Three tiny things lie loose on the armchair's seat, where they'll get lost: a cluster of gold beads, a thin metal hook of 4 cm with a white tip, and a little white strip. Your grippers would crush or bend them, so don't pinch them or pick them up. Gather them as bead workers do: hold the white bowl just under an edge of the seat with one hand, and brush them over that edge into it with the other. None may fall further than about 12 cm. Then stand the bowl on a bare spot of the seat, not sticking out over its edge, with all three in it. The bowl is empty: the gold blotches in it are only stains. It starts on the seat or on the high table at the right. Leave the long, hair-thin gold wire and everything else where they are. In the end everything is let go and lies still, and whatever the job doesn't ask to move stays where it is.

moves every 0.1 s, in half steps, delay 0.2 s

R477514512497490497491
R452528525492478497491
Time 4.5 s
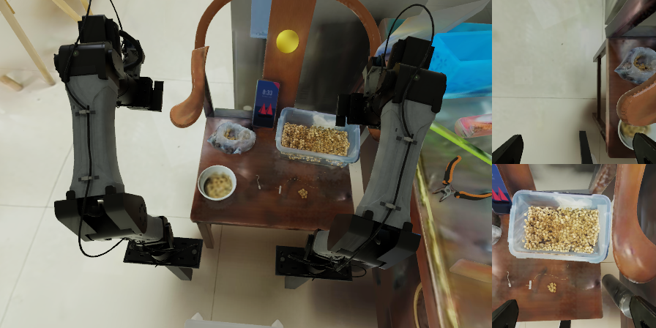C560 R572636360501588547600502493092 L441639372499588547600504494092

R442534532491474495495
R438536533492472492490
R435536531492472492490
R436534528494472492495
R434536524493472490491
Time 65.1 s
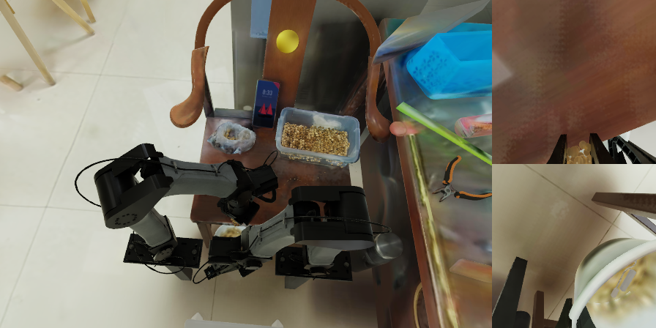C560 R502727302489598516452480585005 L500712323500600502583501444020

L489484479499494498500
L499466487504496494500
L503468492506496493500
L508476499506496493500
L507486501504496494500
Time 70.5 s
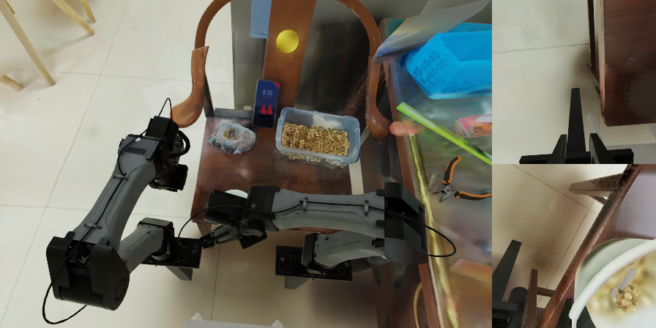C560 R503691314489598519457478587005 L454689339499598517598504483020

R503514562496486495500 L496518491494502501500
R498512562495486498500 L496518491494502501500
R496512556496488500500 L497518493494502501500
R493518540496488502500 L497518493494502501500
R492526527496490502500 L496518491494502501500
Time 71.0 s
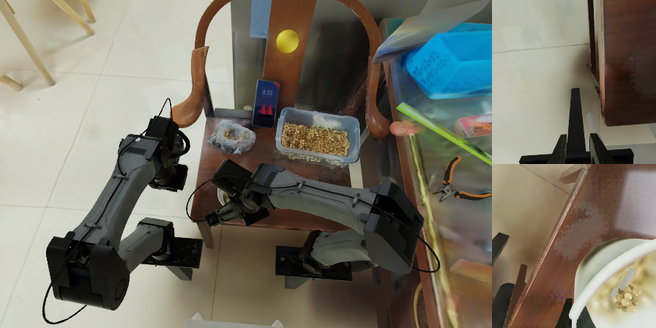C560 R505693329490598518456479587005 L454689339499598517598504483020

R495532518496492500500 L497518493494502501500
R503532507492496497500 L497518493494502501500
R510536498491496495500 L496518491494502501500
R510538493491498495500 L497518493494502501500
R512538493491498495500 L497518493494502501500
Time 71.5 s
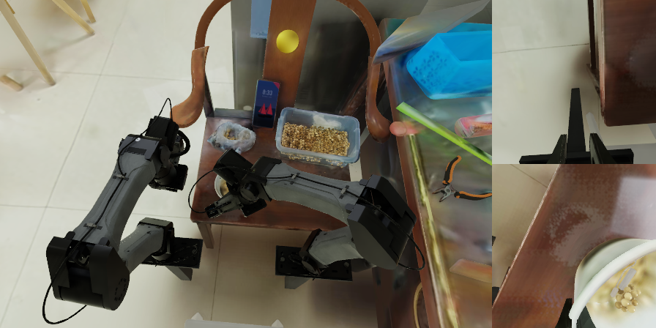C560 R503696335487597520453477585005 L454689339499598517598504483020

R512538493491500495500 L497518493494502501500
R512536493492500497500 L496518491494502501500
R511538491492500497500 L497518493494502501500
R511532491491500495500 L498516494
R513526490491500495500 L498514494
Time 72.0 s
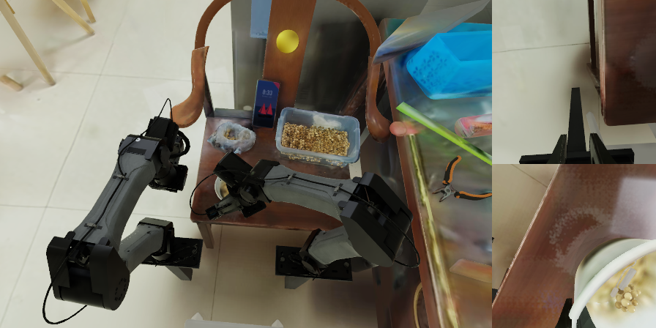C560 R503699335487597520452477585005 L454689339499599517598504483020

R512520493492500497500 L498514494
R512520493492500497500 L498514494
R510518493492500497500 L498514494
R509518492494500496500 L498514494
R510518493494500496500 L498510496
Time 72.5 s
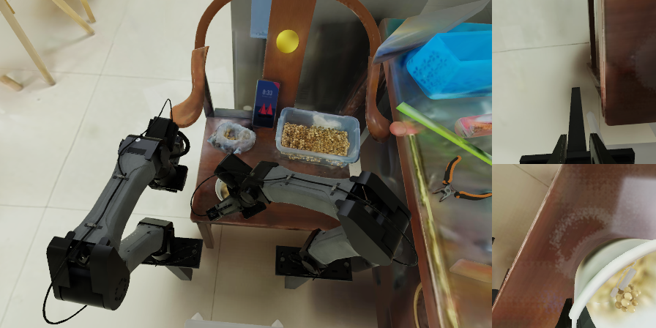C560 R503701335487597519452477585005 L454690339499599517598504483020

R510518493494500496500 L499506498
R510518493494500496500
R510518493494500496500
R510518493494500496500
R508514494494500496500
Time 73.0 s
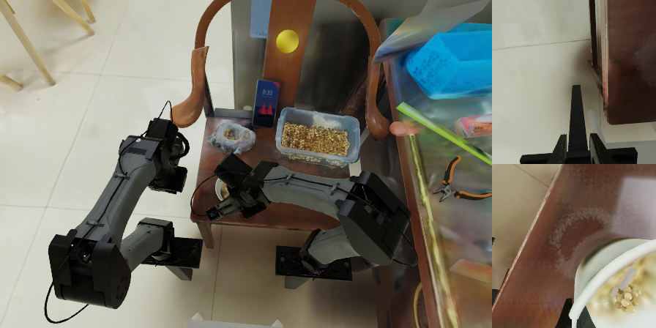C560 R503701335488597519452477585005 L454691338499599515598504482020

R505508496
R501504497
hold
hold
hold
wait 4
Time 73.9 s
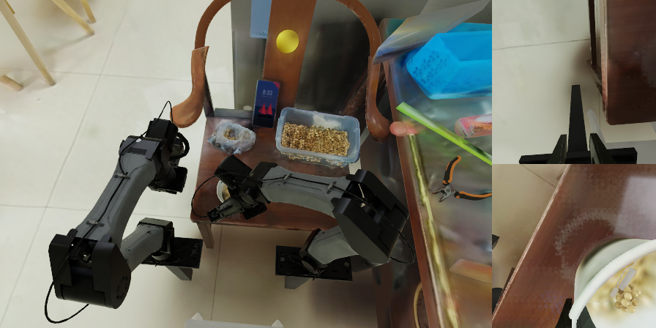C560 R504703334489598517452480586005 L454691338499599515598503482020

hold
R502500499500500500535
R502500499500500500535
R502500499500500500518
hold
hold
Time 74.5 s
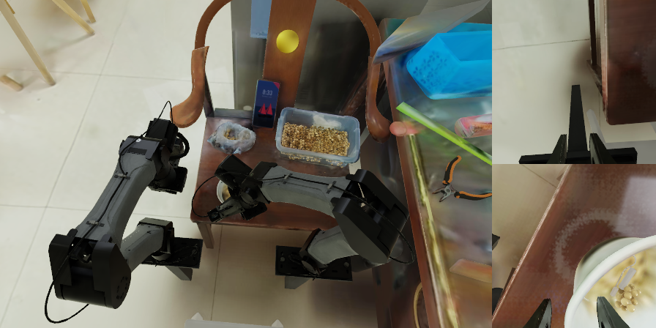C560 R504703334489598516452481586039 L454691338499599515598503482020

hold
R503472497
R507446491
R501418493
R484396503508500514500
R497390493508500514500
R518392477507500512500
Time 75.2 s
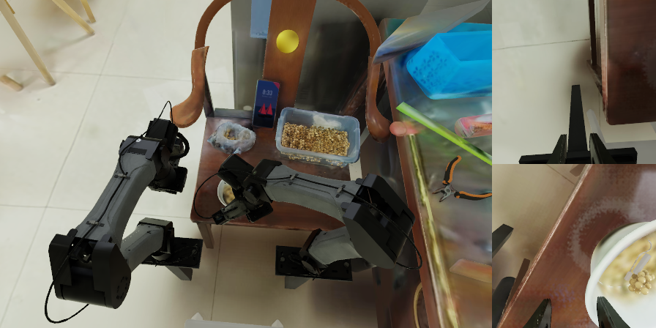C560 R509698331494599512451486586039 L454691338499599515598503482020

R541394463507500512500
R552398454510500513500
R528426470510500513500
R500454491508500514500
R488474503506502508500
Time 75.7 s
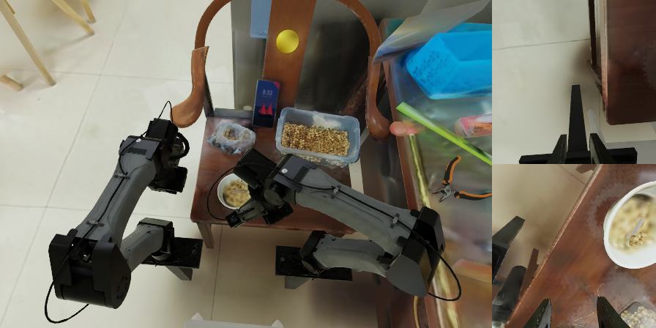C560 R519681323493599513451485586039 L454691338499599515598503482020

R490480502504502505500
R490480502504502505500
R490480502504502505500
R488480503504502505500
R488480503504502505500
R490480502504500505500
R491480504504500505500
R491480504504500505500
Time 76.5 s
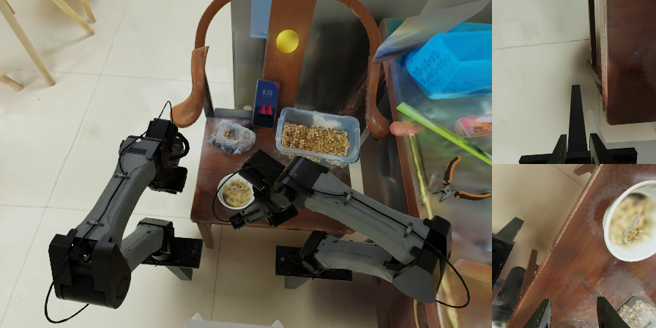C560 R520679322491599515452483586039 L454691338499599515598503482020

R490480502504500505500
R490480502504500505500
R491480504504500505500
R491480504504500505500
R490480502504500505500
R490480502504500505500
R491480504504500505500
R491480504504500505500
R490480502504500505500
R490480502504500505500
R491480504504500505500
R491480504504500505500
R490480502504500505500
R490480502504500505500
R490480502504500505500
R491480504504500505500
R491480504504500505500
R491484504
R493486503
R493486503
R492486501
R493486503
R496490502
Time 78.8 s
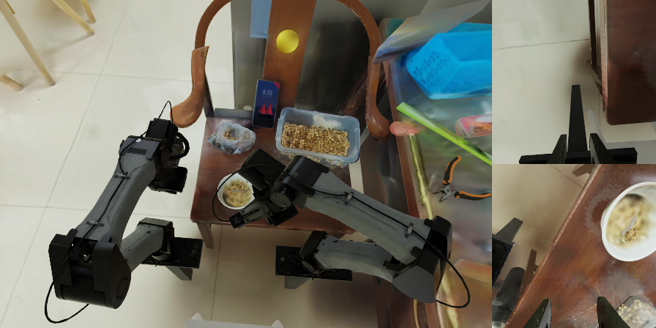C560 R519678322490598515451482585039 L454691338499599515598503482020

R496492502
R496492502
R498492501
R498492501
R496492502
R496492502
R496492502
R496492502
R496492502
R499494503
R501496502
hold
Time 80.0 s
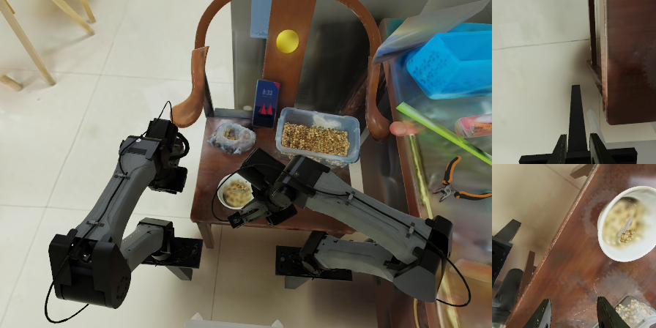C560 R518677322489598516452481585039 L454691338499599515598503482020

hold
hold
hold
hold
hold
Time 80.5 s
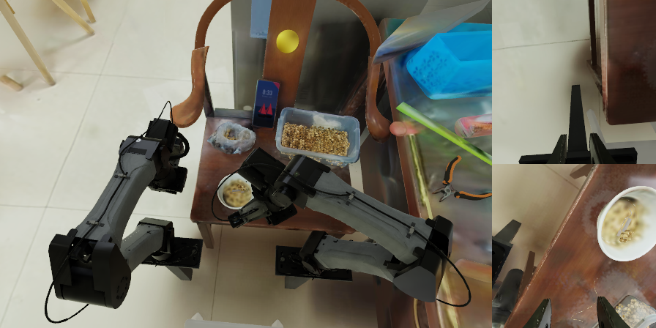C560 R518676322489598516452481585039 L454691338499599515598503482020

done
